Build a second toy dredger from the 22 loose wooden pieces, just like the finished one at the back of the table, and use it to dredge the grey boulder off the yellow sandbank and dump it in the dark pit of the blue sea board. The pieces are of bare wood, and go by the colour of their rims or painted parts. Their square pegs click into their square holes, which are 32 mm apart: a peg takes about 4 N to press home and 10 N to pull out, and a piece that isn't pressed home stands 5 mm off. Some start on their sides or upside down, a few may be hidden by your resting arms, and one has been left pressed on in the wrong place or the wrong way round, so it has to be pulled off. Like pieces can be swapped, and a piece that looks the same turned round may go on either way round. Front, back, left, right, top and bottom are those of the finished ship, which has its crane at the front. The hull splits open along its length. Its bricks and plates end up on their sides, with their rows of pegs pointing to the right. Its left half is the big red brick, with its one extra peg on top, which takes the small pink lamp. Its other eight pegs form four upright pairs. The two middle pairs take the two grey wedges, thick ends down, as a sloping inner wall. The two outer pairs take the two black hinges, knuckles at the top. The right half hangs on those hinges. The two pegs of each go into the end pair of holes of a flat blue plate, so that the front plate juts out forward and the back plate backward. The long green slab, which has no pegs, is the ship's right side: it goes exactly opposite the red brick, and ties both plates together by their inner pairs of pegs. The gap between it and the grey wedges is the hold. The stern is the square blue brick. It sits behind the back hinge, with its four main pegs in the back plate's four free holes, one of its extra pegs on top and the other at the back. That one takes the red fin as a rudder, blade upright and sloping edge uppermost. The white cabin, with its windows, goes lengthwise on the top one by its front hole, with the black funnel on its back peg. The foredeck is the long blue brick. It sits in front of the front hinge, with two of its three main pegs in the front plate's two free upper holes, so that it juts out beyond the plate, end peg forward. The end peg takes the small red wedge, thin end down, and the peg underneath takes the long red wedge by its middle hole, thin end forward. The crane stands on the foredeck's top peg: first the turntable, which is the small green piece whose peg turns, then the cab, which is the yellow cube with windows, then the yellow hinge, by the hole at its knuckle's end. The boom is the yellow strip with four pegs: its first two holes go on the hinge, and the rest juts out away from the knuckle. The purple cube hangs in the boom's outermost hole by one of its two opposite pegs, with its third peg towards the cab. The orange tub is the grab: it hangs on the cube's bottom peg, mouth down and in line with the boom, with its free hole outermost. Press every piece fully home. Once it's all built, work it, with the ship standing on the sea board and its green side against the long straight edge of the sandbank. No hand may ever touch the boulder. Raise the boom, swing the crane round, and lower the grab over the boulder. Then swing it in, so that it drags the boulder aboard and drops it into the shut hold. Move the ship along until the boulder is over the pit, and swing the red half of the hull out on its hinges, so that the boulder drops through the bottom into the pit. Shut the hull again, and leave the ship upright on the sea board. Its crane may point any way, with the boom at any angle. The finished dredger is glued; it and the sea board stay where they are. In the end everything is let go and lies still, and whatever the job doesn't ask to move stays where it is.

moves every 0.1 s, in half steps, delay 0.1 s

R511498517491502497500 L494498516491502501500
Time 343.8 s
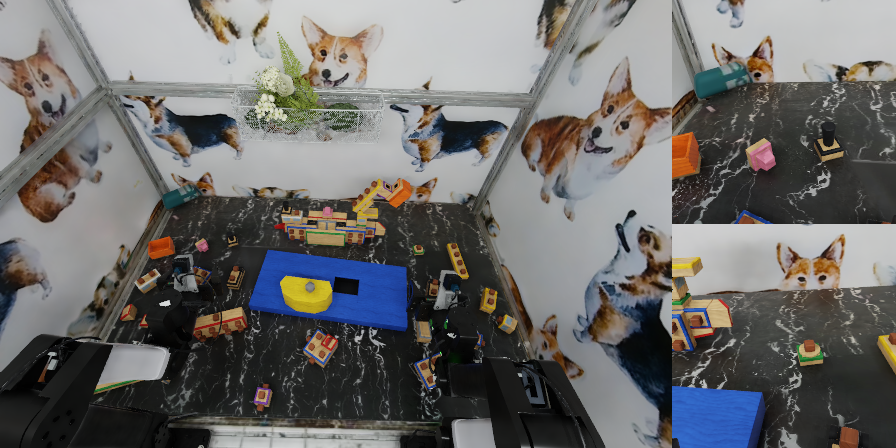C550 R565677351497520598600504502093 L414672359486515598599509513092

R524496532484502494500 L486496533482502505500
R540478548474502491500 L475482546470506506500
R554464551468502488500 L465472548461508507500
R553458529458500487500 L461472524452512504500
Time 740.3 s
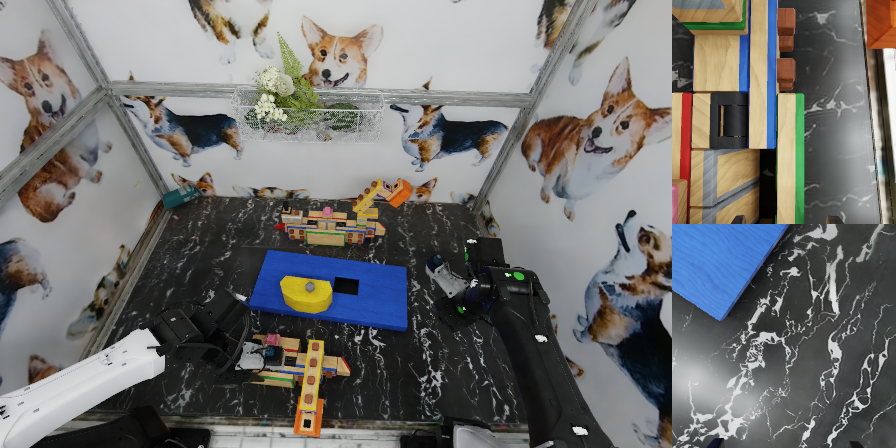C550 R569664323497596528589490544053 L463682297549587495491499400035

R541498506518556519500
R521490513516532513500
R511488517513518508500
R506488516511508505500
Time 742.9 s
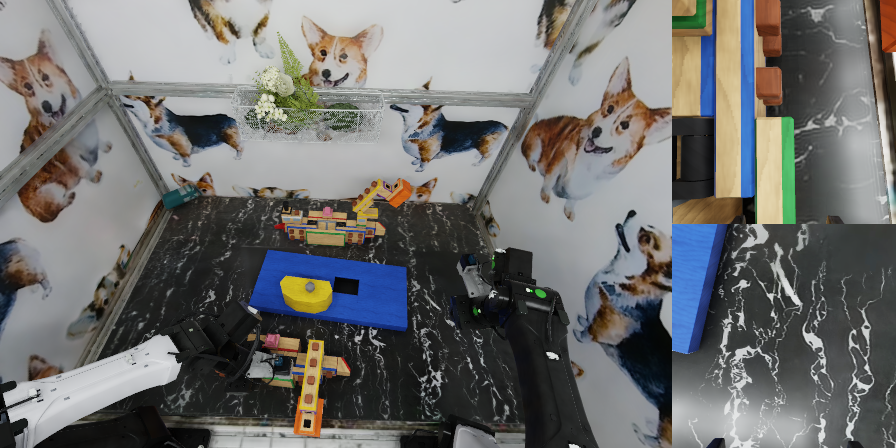C550 R576664324497593537599497513053 L467691295549587493489498401035

L507520510
L504516509
L504508509
L502504511
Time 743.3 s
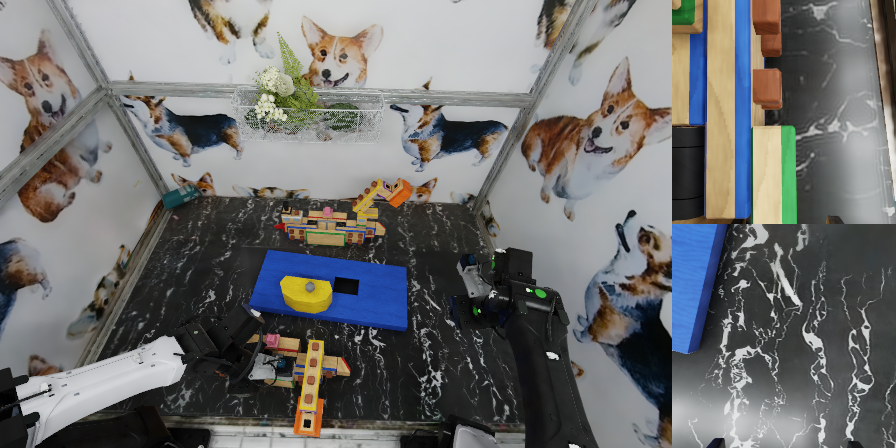C550 R576664324497593537599497513053 L468694295549587493489498401035

L501504509
L498504508
L498504508
L500504507
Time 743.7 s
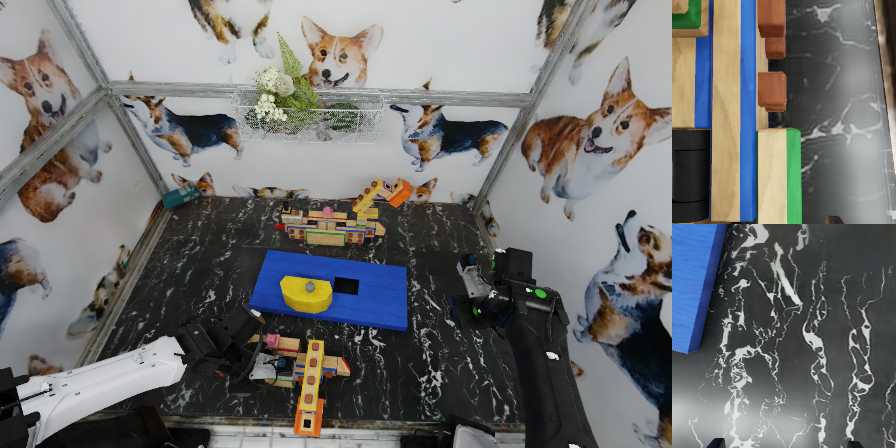C550 R576664324497593537599497513053 L468694295549587494490499401035

L499502506
hold
hold
hold
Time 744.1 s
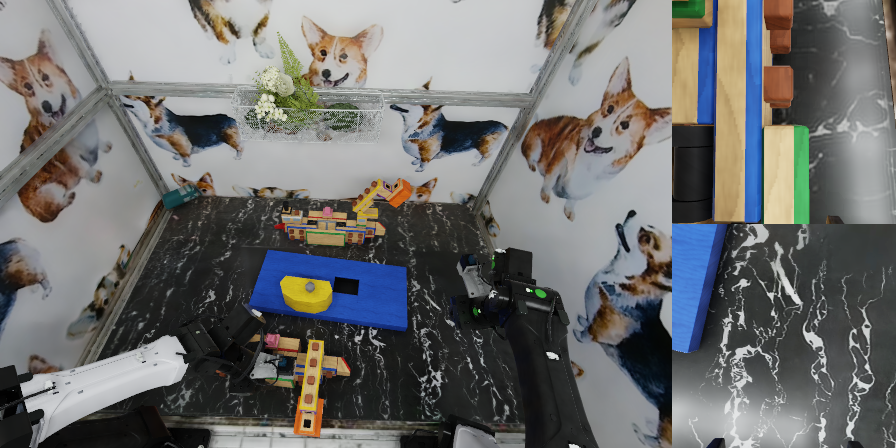C550 R576664323497593537599498513053 L468694296548587494491499400035

hold
L501498502502500499464
L501498502502500499464
L503498501500502500485
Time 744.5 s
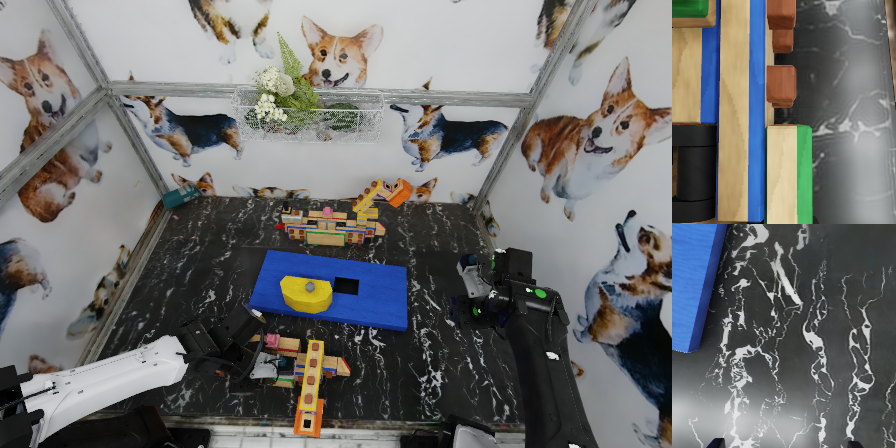C550 R576664323497593537599498513053 L468694296548587495491499400016

L503498501500502500485
L503498501500502500485
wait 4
L513454508504502492490
L526408517510502483490
L532366519514504478490
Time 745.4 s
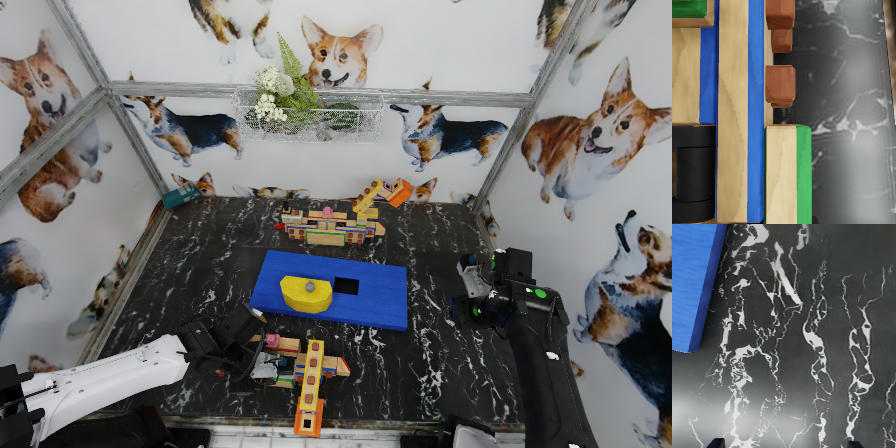C550 R576664323497593537599498513053 L467694296547588493491497400016

L545330527520504469490
L545354527522504468490
L534366518518504473490
L518378505511504481490
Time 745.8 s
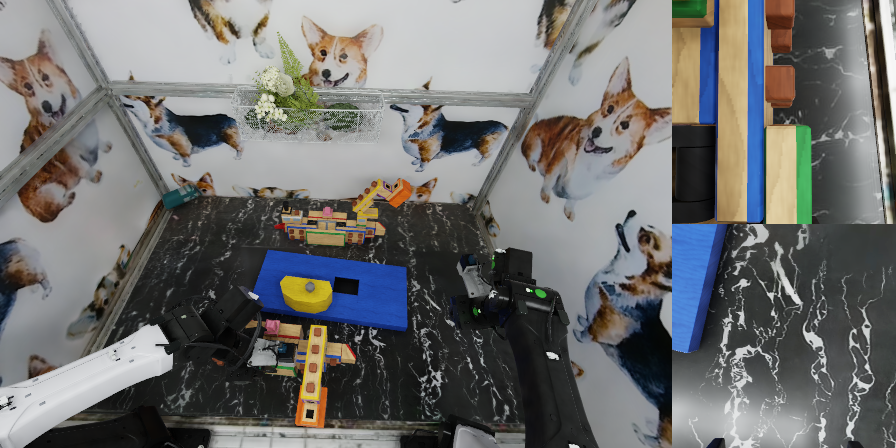C550 R576664323497593537599498513053 L470677298550586497491502400016

L511368498508504483490
L516350502511504481490
L518346509514504478490
L517350510513504479490
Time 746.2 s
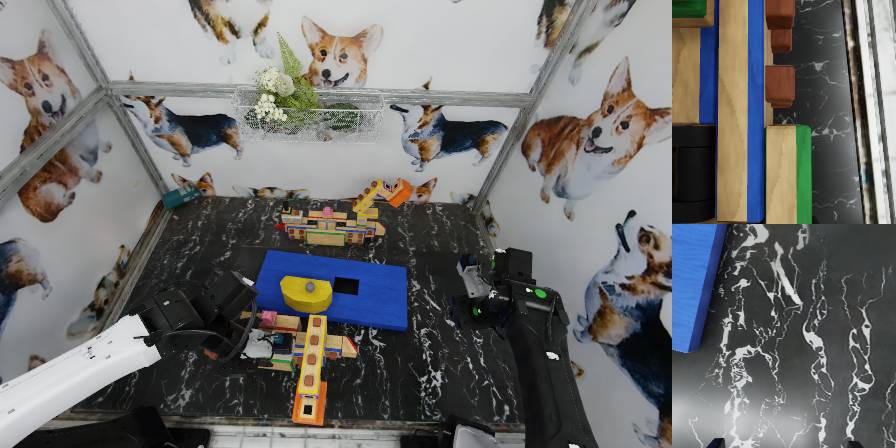C550 R576664323497593537599498513053 L470663298550587496490501400016

L520368533514504481490
L523386552514506485490
L529410575518506483490
L534424583521508481490
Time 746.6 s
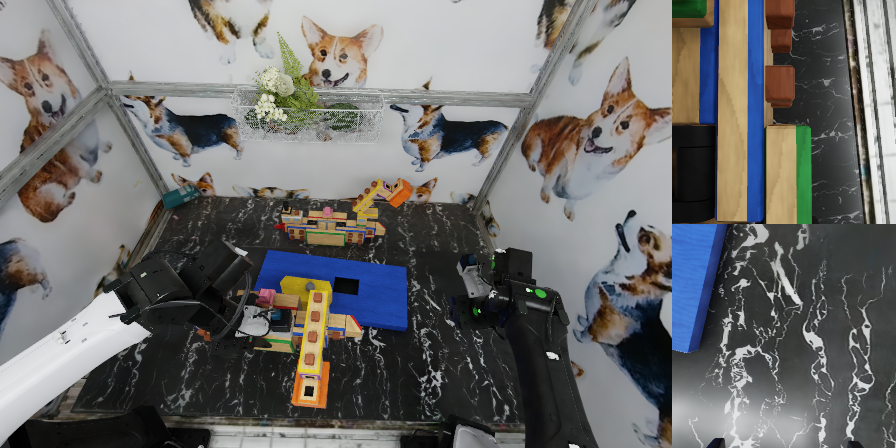C550 R576664323497593537599498513053 L471648303550587498491503400016

L533438563520510479490
L536440565522510478490
L539440572525510476490
L539438568525510476490
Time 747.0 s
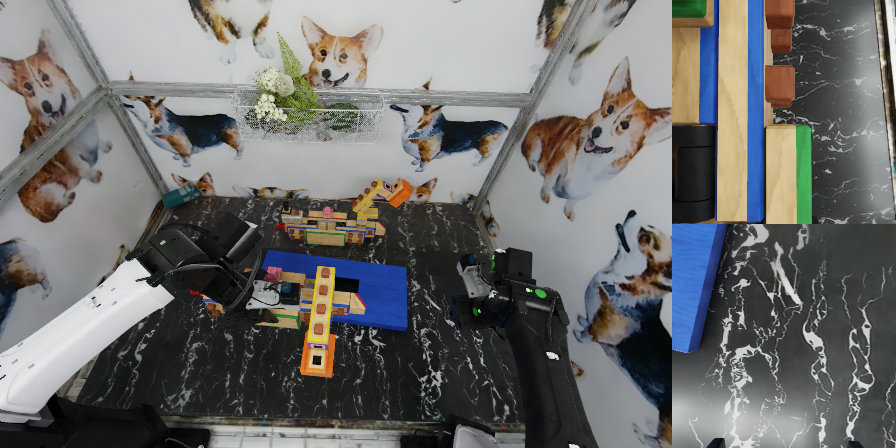C550 R576664323497593537599498513053 L473646314548588500491505401016

L543438577526510475490
L547436584528510474490
L543436575528510474490
L542438580530508473490
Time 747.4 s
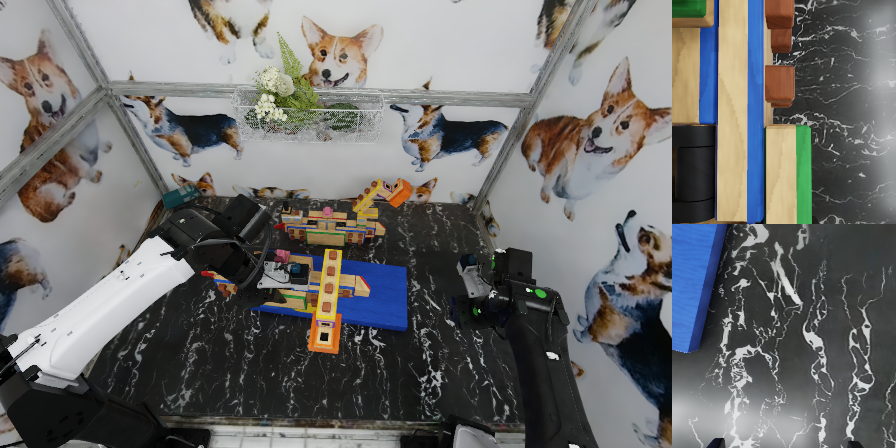C550 R576664323497593537599498513053 L476646324548588502490508401016

L543438585530510473490
L544434576530510473490
L547436587533508473490
L547438587533508473490
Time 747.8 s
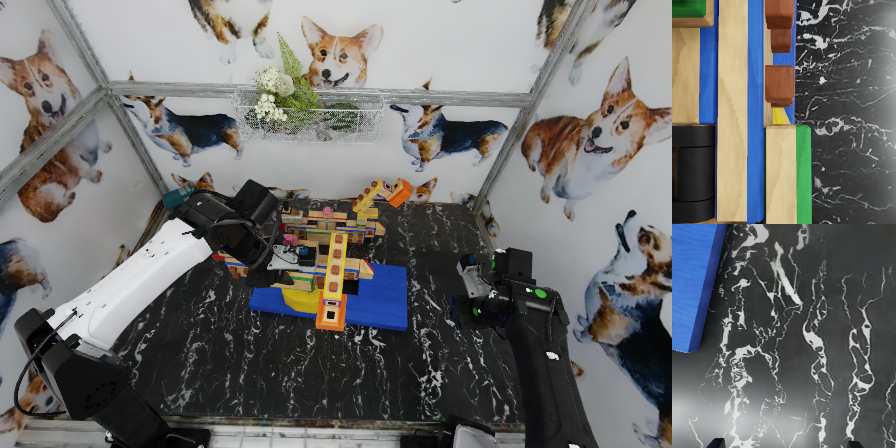C550 R576664323497593537599498513053 L479647335548588505489511401016

L543436577533508473490
L542440587534508472490
L544444594534508472490
L542438583533508473490
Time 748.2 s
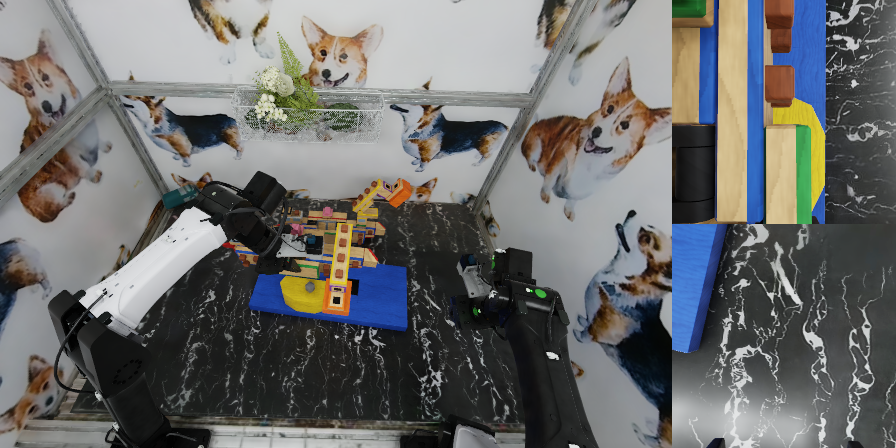C550 R576664323497593537599498513053 L482649344548587507488515402016

L545450585531508472490
L544460584530508473490
L541454571528508474490
L539470565523508473490
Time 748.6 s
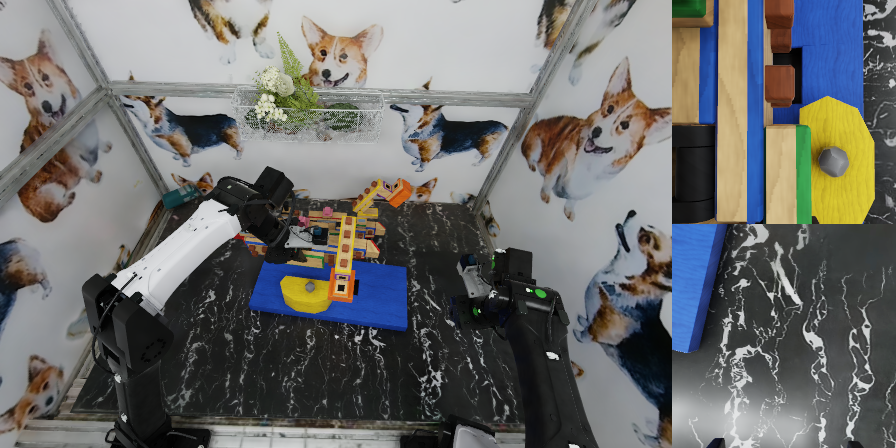C550 R576664323497593537599498513053 L485654354548587508488516402016

L538482556518510473490
L537472548518510473490
L535488541514508474490
L535498534509508474490
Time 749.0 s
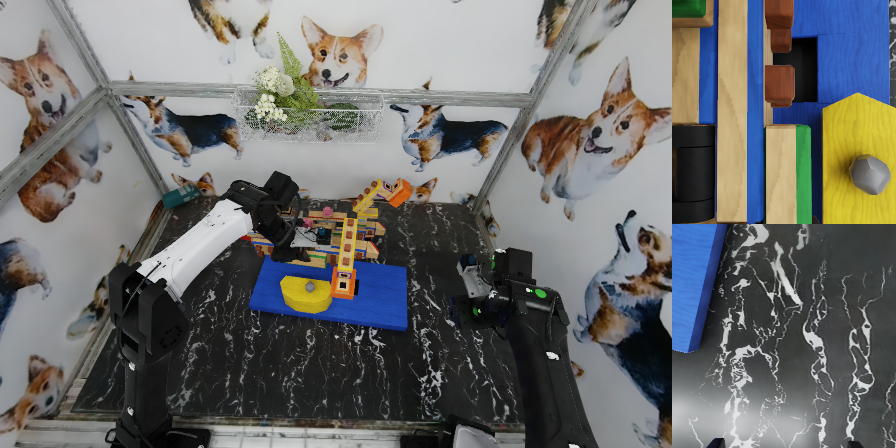C550 R576664323497593537599498513053 L486663359547588506487513402016

L535490530510508472490
L532506526505508475490
L531518525500508476490
L528510524503508476490
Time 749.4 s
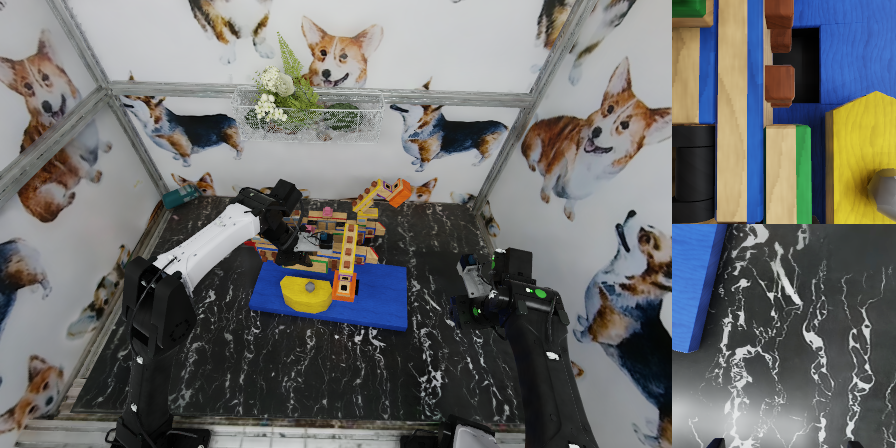C550 R576664323497593537599498513053 L487672361547588501487508401016

L527504523505506475490
L528496520505506475490
L527490518506506477490
L524490515505504479490
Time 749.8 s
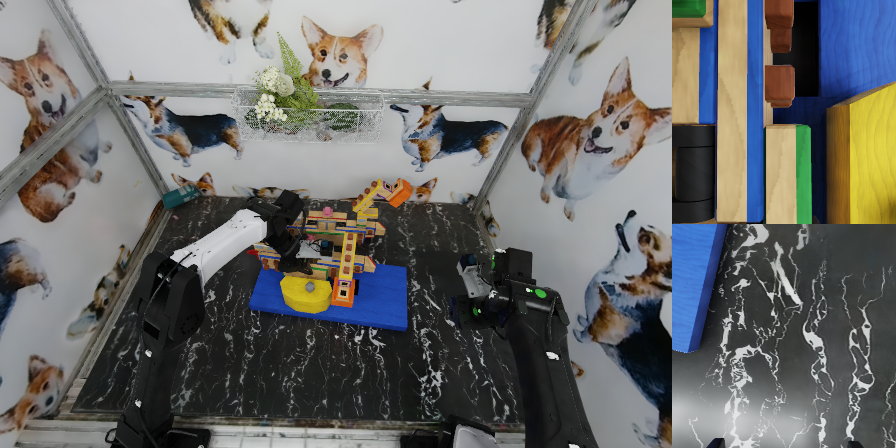C550 R576664323497593537599498513053 L486682361546589496487502401016

L522480512507504478490
L517478508505504482490
L517476510505504482490
L517476510506502484490
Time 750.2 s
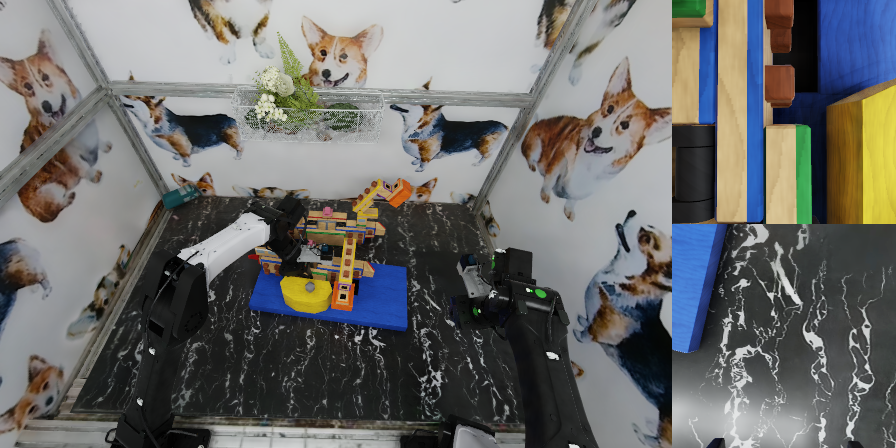C550 R576664323497593537599498513053 L486686361545589493487499401016

L514480510504502485490
L514478510504502485490
L512484507503502486490
L511490505502502489490
L508494504500502490490
L506500501499502491490
L506500501500502493490
L506500501500502493490
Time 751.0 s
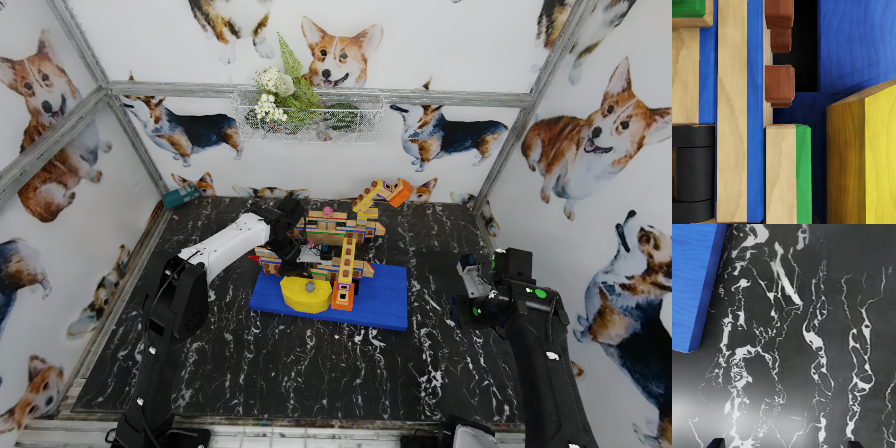C550 R576664323497593537599498513053 L486687361545589493487498401016

L506500501500502493490
L506500501500502493490
L506498501500502493490
L506500501500502493490
L506500501500502493490
L506498501
L507498500
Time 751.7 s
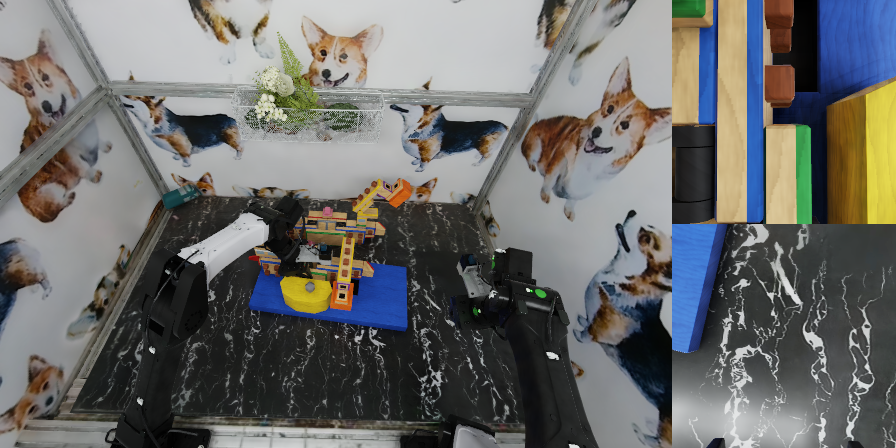C550 R576664323497593537599498513053 L486687361547588492487498401016

L506498501
L504498502
L502496503
L504496502
L504496502
L502496503
L502496503
L502496503
L504496502
L504498502
L502496503
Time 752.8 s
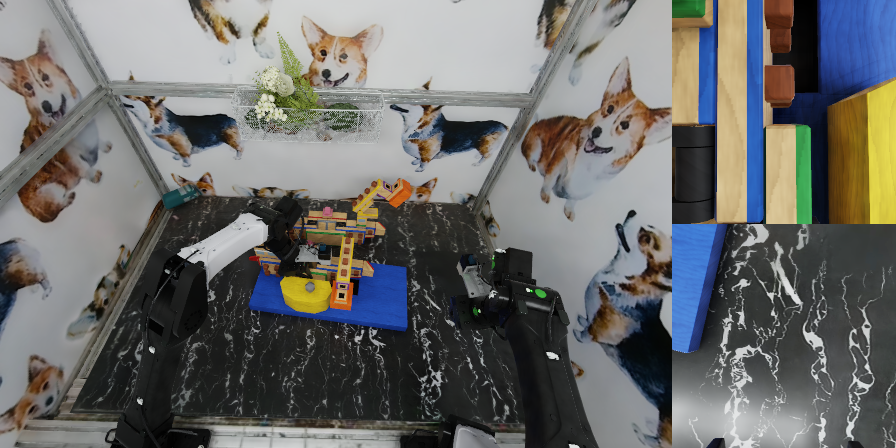C550 R576664323497593537599498513053 L486687361548587492487498401016

L501498502
hold
hold
R482496524497520517510 L502498499502500499514
R468492548494540533510 L500498500502500499509
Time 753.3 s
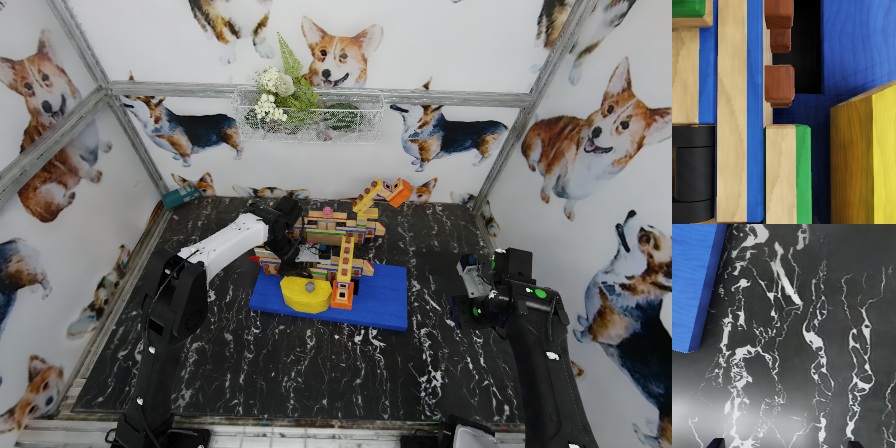C550 R576664324497593537599498512056 L486687361548587492487498401016

R441490581484568554505 L488468501502500499507
R421494597475590570500 L467444494497500507500
R401502600465604577500 L457408493497500507500
R393510596457614580500 L445384494498498508500
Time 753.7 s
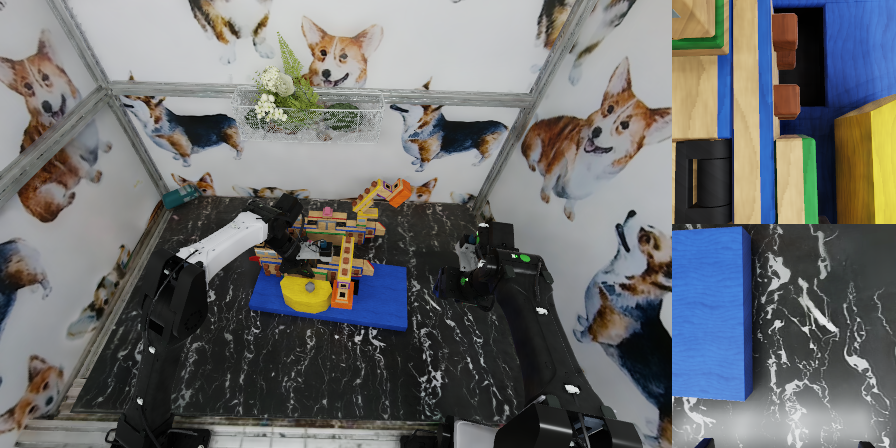C550 R567662338486593533596520483063 L487683362551586493485500401024

R382520587447618575500 L439370493503494508500
R376526581438620573500 L438368476502492511500
R369534574428618565500 L445364455502490513500
R365542565420618561500 L452360443505488514500
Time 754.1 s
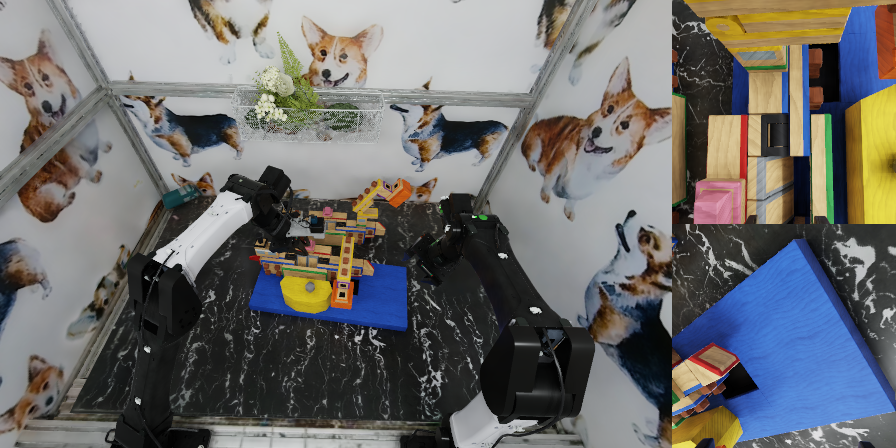C550 R549663355468592524562539432063 L484662367555584501488510401024

R374546549421608551500 L452358433509484513527
R383550533423598543500 L450358425513478513527
R413540518434578530500 L451360417515470512514
R435532510447562521500 L458358410517462508500
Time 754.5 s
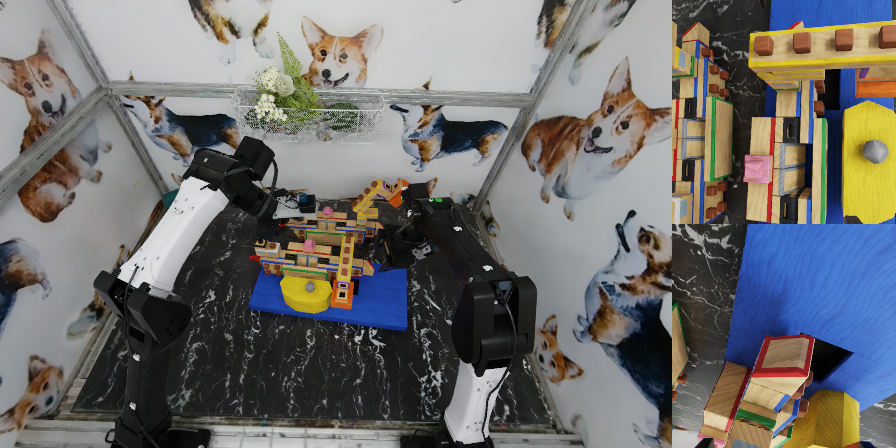C550 R529669365455589512514520403063 L481637362558580515493523403050

R464524500463540513500 L468366406516438502500
R483518492474524508500 L473376407512414497500
R493516493483514504500 L487408427504388481500
R496516493487506502500 L497436456499370467500
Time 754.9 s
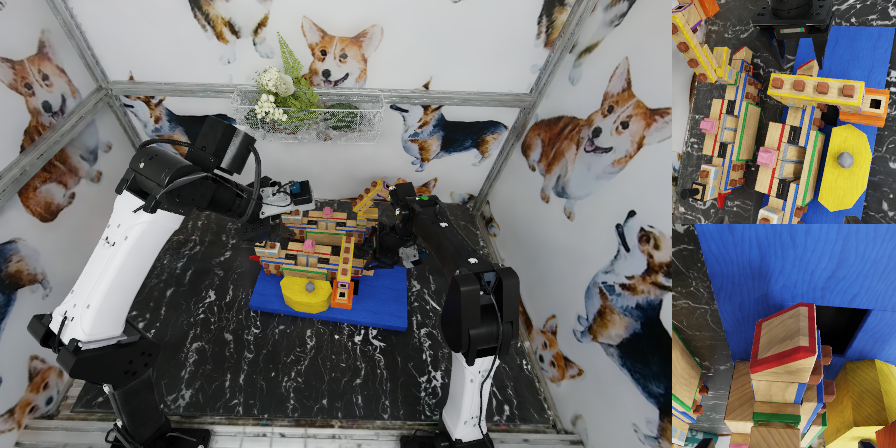C550 R523671367451587509493506400063 L482611344557574536515534407050

R497518492488504501500 L504476488493360450500
R497518492490502500500 L513490508495354436500
R497518492490500500500 L529528514500358428500
R498512494493500500500 L543546517507364421500
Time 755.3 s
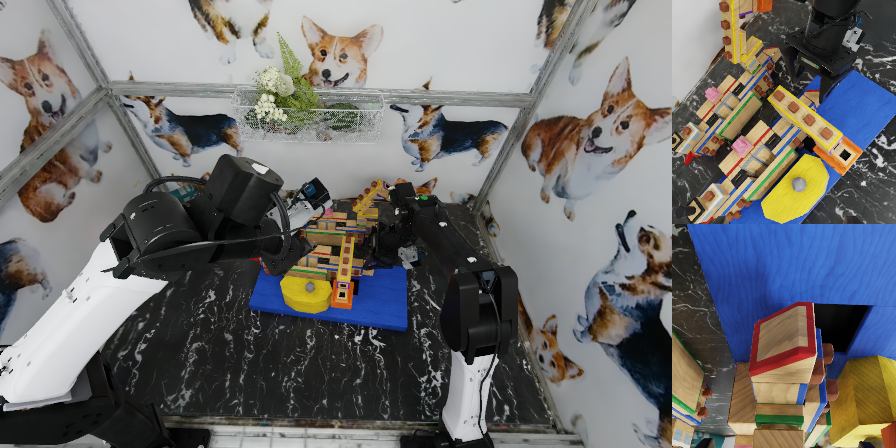C550 R523672367451587508490504401063 L491608332547566559564521426050

R498506494 L543578524512386436500
R498500497 L540594534517406450500
L529610539518426469500
L526632535514440485500
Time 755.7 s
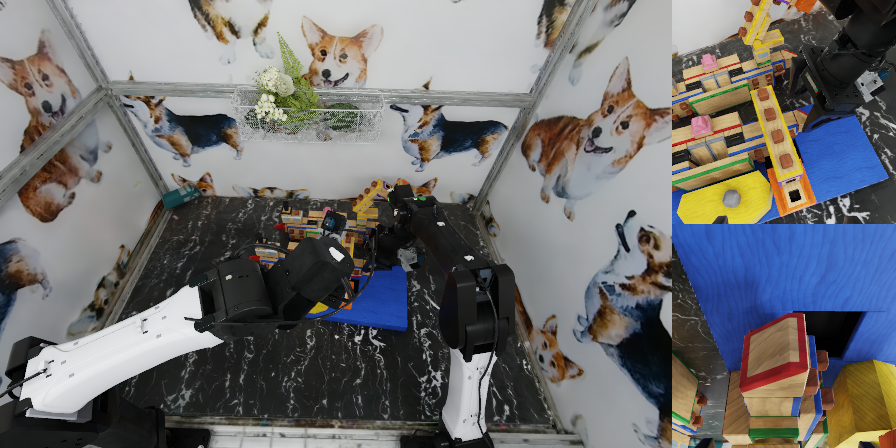C550 R523673367451587506490501400063 L504625329533557575592500460050

L512630525514452495500
L506620513514462500500
L492586510516468502500
L486558512517472503500
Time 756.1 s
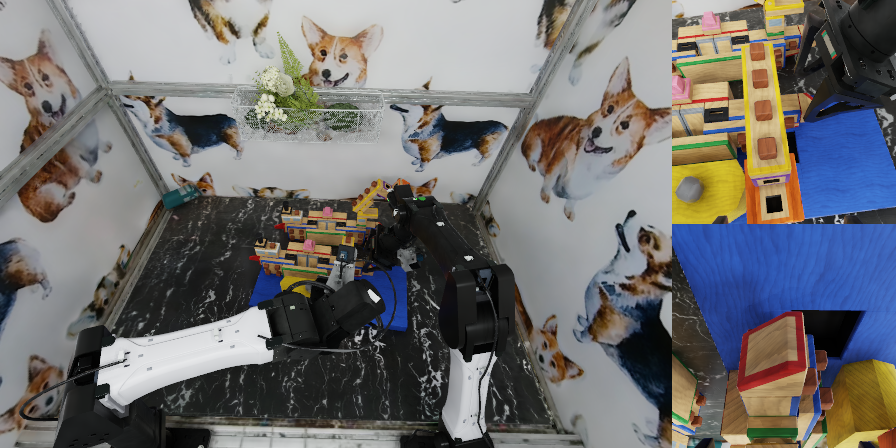C550 R523673367451587505490501400063 L510647331522557579597497475050

L480528513517476503500
L475514512516480506500
L471508510514482510500
L468508510513484513500
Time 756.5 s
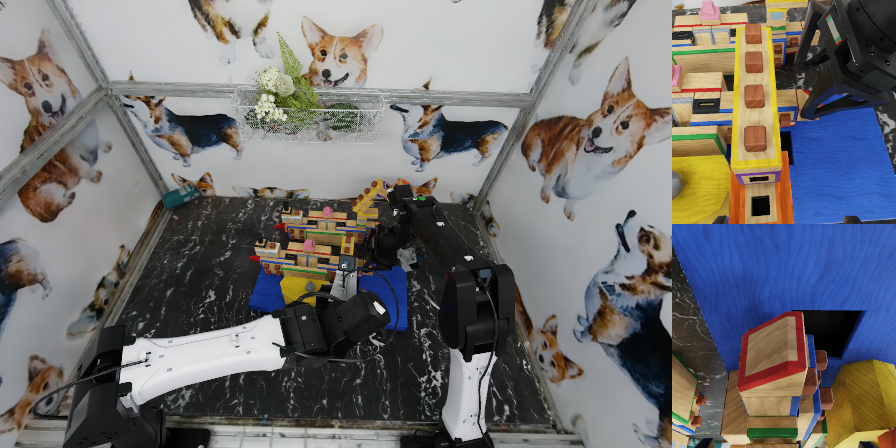C550 R523673367451587505490501400063 L512652331521554581598493479050

L467508508512484514500
L467510508510484515500
L471506507509486513500
L474506508509488513500
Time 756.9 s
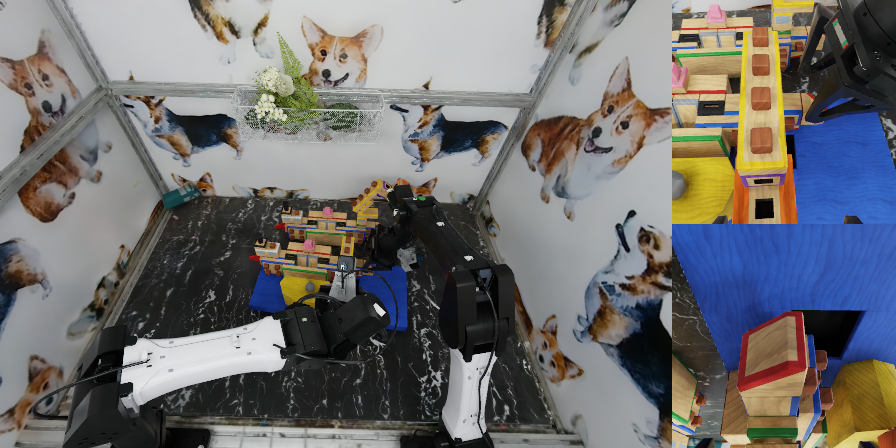C550 R523673367451587505490501400063 L511652332519553583598494482050

L480506506508490512500
L485504503506494508500
L491500501503496505500
L496498501
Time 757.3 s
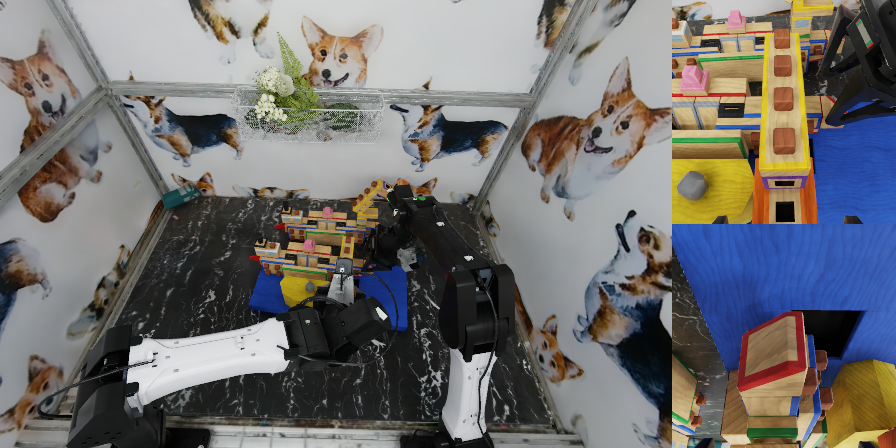C550 R523673367451587505490501400063 L508653332512551585599499486050

hold
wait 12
R494516502
R486532505
R487534502
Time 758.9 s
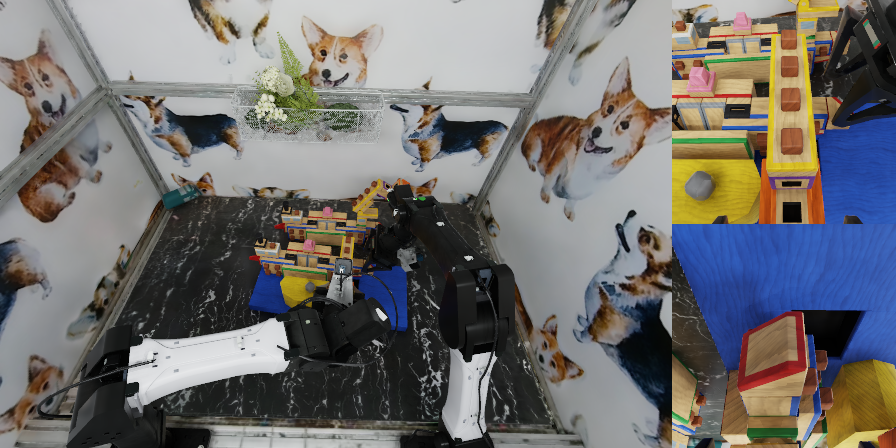C550 R522673367450587506490501400063 L508653332511550586599500487050

R484542501
R488544503
R489548502
R489546502
